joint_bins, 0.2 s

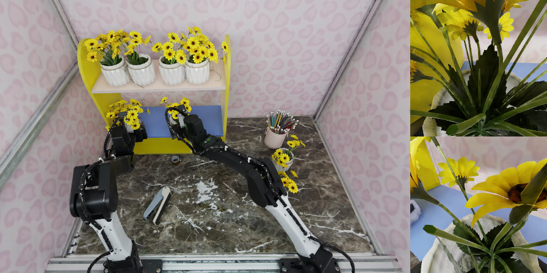R joints 43 148 131 1 13 2, 553 168 188, 83 49 -28, 51 -86 1, 89. L joints 8 107 58 38 1 0, 539 380 185, 97 13 -20, 13 -99 0, 89. Camera -113 44 881, 64 1 -77, 0 -100 -1

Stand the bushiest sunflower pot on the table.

128 122 128 122 128 128 150 128 120 129 119 128 128 150
